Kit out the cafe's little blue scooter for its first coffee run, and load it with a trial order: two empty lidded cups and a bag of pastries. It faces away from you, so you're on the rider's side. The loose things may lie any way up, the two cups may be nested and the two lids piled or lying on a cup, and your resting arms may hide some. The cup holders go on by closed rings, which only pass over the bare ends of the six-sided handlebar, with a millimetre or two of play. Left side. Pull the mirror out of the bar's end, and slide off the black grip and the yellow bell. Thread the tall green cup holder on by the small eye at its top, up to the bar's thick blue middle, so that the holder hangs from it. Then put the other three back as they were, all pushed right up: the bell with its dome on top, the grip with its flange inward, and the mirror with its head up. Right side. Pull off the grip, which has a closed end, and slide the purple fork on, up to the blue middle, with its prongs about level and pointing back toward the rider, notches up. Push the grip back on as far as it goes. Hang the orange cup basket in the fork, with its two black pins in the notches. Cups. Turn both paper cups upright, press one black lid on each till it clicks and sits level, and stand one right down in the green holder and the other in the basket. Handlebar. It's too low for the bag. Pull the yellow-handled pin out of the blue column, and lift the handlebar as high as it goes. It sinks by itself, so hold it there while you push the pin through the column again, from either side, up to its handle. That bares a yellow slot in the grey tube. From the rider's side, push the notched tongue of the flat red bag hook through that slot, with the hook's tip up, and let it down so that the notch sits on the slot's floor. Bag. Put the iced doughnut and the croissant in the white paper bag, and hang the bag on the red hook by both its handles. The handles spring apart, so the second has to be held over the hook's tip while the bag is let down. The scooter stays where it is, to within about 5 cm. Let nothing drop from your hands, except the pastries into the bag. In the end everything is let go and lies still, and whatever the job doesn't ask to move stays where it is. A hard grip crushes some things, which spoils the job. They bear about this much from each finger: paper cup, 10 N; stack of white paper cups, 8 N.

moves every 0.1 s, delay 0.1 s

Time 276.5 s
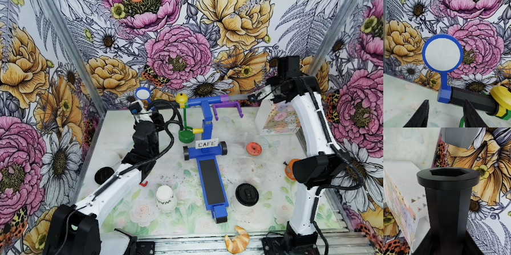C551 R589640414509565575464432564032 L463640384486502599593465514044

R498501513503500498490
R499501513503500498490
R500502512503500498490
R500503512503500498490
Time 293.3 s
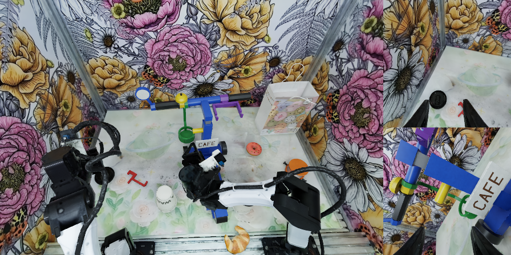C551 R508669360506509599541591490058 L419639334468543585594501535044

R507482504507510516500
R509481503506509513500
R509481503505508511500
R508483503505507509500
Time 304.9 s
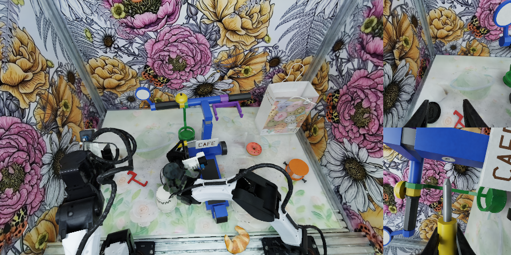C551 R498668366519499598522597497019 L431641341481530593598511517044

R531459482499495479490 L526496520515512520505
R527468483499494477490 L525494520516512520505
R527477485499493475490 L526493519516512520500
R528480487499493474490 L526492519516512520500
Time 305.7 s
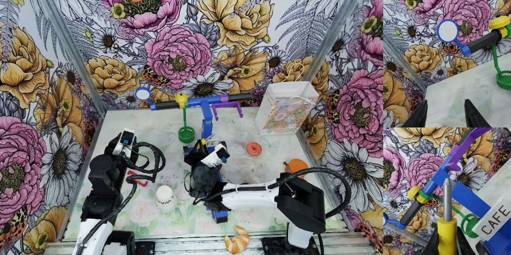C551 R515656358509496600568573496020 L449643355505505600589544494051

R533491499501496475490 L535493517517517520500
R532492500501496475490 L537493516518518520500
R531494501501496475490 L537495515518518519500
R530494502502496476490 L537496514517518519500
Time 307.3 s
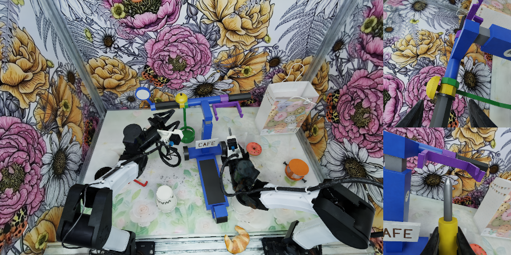C551 R546666368497498600595468502020 L492643382573488567524597491060

R510498509504492476490 L538511514511518519500
R509498509504491476490 L539514515510517520500
R506498509505490477490 L539515515506513515500
R505499510505489477490 L537516514501508510500
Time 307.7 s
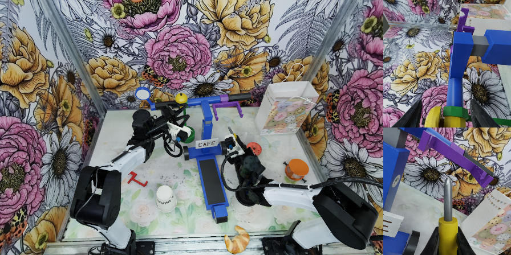C551 R550668373491499600582443507020 L504642388585493553507600503062

R502497505505491484490 L525516509497504506500
R500498505505490484490 L512515506496502504500
R500497507505490483490 L502512504496500503500
R500497510506489480490 L500510504496499502500
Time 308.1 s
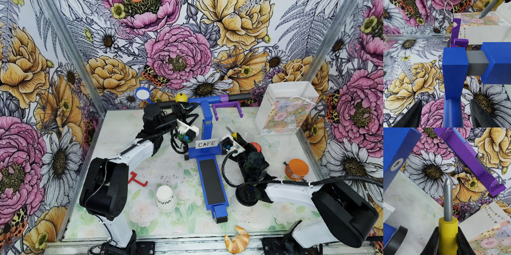C551 R550670376483501599567427512020 L511644389587495548503600504062

R500496512507488478490 L500510504496499502500
R496492511509486478490 L499509504496499502500
R493487512510485479490 L499508504497499502500
R492484508510488486490 L499506503
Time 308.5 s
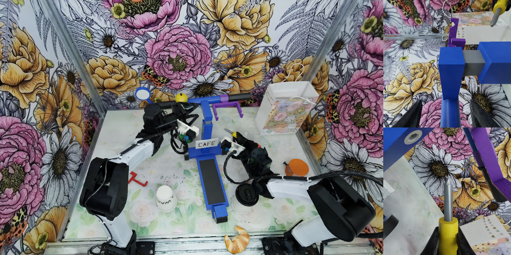C551 R552673381475505597545412516020 L511645389587498548502600502062

R491483506510488488490 L500504501
R492484505510489489490
R495484506510489489490
R495482507511489489490
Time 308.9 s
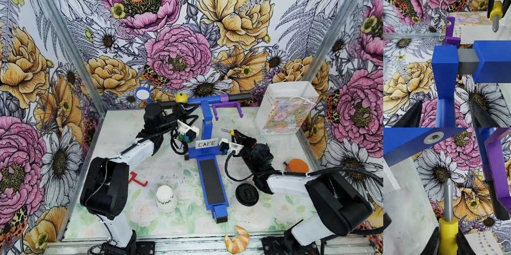C551 R550673384466505594530406516020 L511647390587499549501600500062

R494481506512489489490
R493482505512488489490
R494483502510491493490
R496483500508494497490
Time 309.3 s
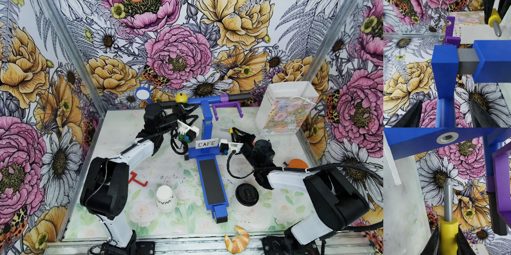C551 R549673386458505591516402512020 L511647390587499549501600500062

R497483498507496501490
R498484498506497503490
R499484499506498504490
R500483499505498504490
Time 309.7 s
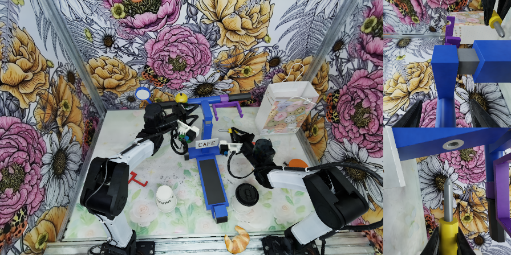C551 R548673386456504590513401511020 L511647390587499549501600500062

R501484499505499504490
R502487499504500503490
R501489499503500503490
R501492499502500502490
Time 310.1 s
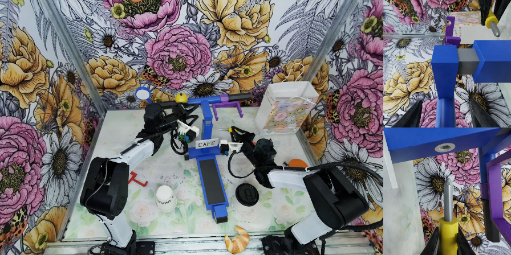C551 R548670386455500589514401508020 L511647390587499549501600500062

R501495499
R501496499
R501497499
R501498500
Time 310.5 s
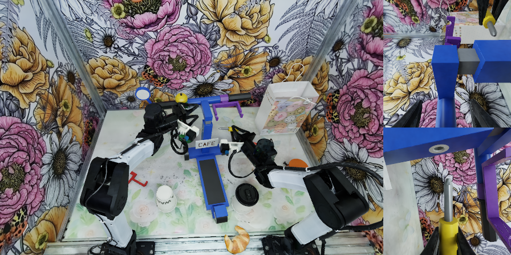C551 R548669386455499589516401507020 L511646390587499549501600501062

hold
hold
R498500504503496494490
R495500507506492487490
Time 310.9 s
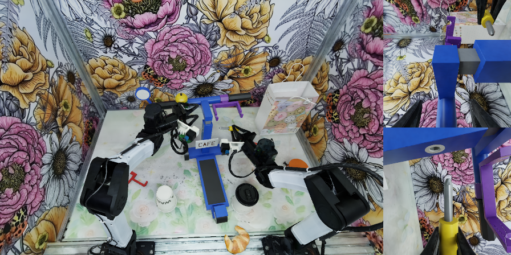C551 R548668386454498589516401506020 L511646390587499549501600501062

R491500507506492486490
R486505504504494488490
R484513501501495490490
R484517501499496491490
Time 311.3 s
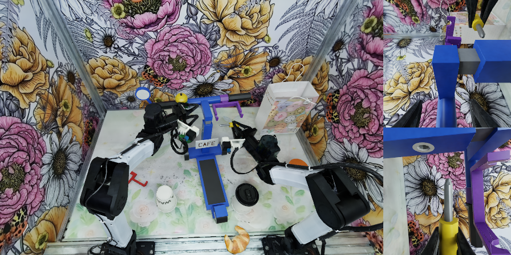C551 R547664387450495586508400499020 L511646390587499549501600501062

R483515501499497492490
R484513502499497493490
R486514502498498493490
R490516502497498494490
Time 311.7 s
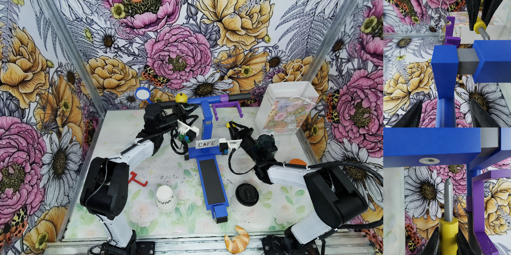C551 R544664387447494585505400496020 L511647390587499549501600501062

R492517502497499495490
R493518502496499495490
R494518502496499495490
R494517502496499495490
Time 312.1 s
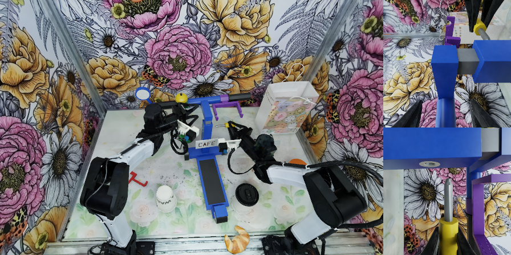C551 R543664387447495585505400496020 L511647390587499549501600501062

R494517502497499495490
R495515501497500496490
R497511500498500497490
R499504500
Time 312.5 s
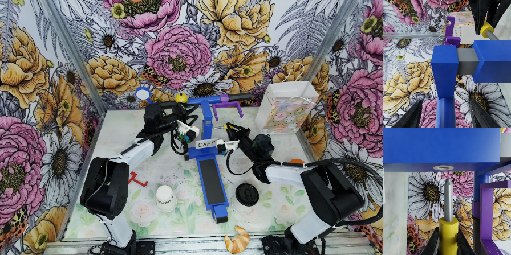C551 R542668387446499584501400499020 L511647390587499549501600501062

hold
hold
hold
hold
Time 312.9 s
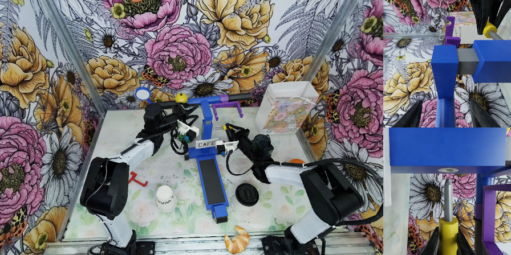C551 R542668387446499584500400499020 L511647390587499549501600501062

L508498505
L515497509
L515497512
L517498513
L515500513
L514500513
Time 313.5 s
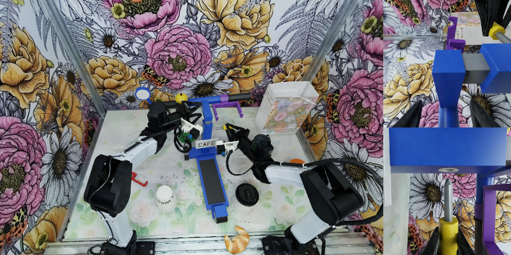C551 R542668387446499584500400499020 L515646392587498549501600502062

L511500511
L509500510
L509501509
L510501510
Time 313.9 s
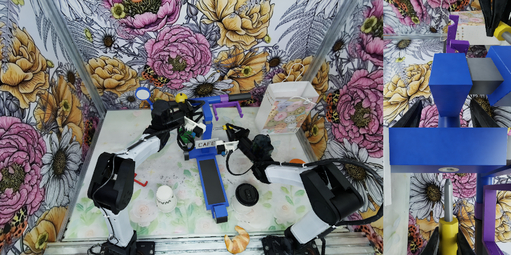C551 R542668387446499584500400499020 L517645394587498549501600502062

L511501510
L511501510
L508501508
L506501506
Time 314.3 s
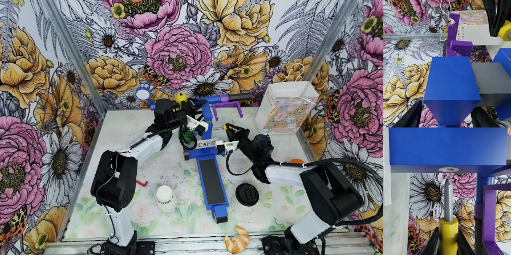C551 R542668387446499584500400499020 L520645395587498549501600501062

L504501506
L503501506
L503501506
L503501505
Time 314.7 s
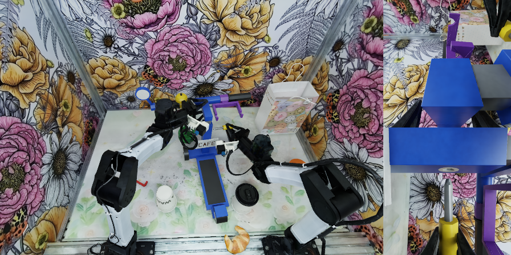C551 R542668387446499584500400499020 L520645395587498549501600501062

L503501504
L502501502
hold
hold
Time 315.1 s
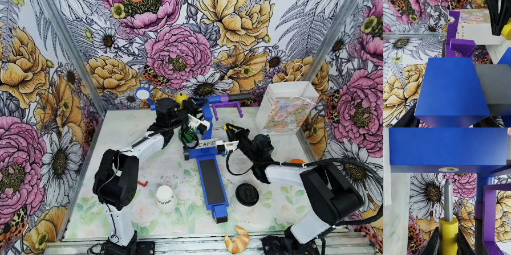C551 R542668387446499584500400499020 L521646396587499549501600500062

L500492500502499499487
L500484499503499499487
L499479499504500498486
L499475498504500498492
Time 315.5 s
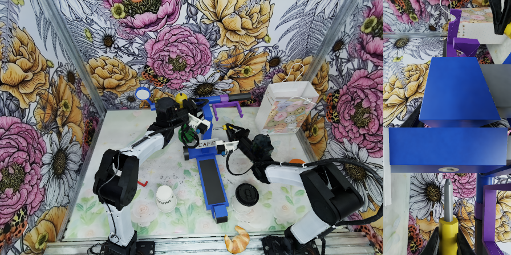C551 R542668387446499584500400499020 L521644397587498550501600501047

L498476496504500498500
L498471496506500498500
L498468495508500497500
L497465494509500496500
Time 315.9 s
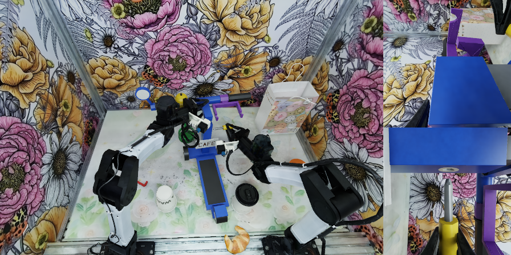C551 R542668387446499584500400499020 L521645397587501550500600498043

L497462494510500496500
L497458494510500496500
L497455493511500495500
L497452492512500495500
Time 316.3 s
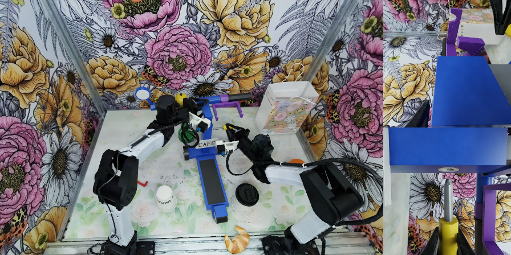C551 R542668387446499584500400499020 L521645397587503550499600497043

L496449492514500494500
L496446492514500494500
L496442491515500493500
L496439491516500493500
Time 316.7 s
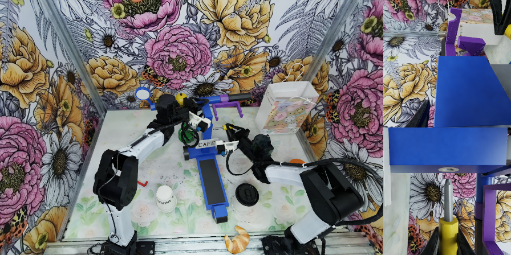C551 R542668387446499584500400499020 L521645398587504550498600495043

L495436490517500493500
L495433490518500492500
L495430489519500492500
L495429489520500491500
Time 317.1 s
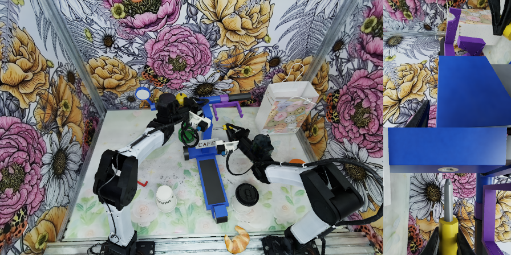C551 R542668387446499584500400499020 L521645398587505550497600494043

L495429489520500491500
L495429489520500491500
L495429489520500491500
L495429489520500491500
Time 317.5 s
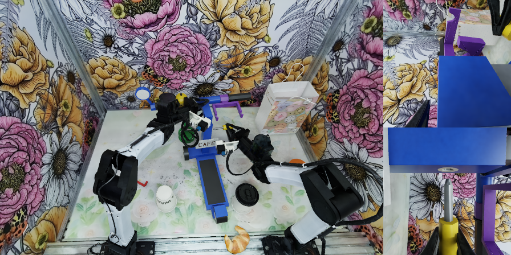C551 R542668387446499584500400499020 L521645398587506550497600493043

L495429489520500491500
L495426489521500490500
L495427489521500490500
L495429489522500490500
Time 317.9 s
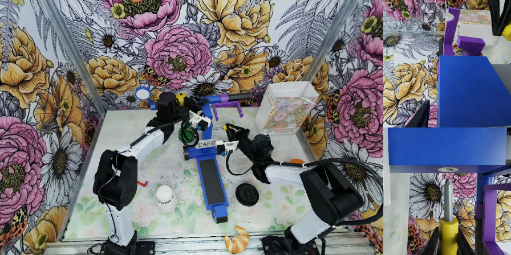C551 R542668387446499584500400499020 L521645398587507550496600492043

L494425488522500490500
L494426488522500490500
L495428488522500490500
L494424488522500490500
